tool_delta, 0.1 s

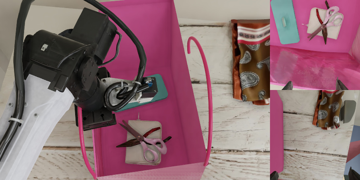R 296 499 220, -3 88 47, 100 -1 9, 92. L -60 578 225, 18 98 9, 15 6 -99, 54. Camera 802, 0 91 42, 100 0 0

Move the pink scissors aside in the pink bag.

L528499520494502527495
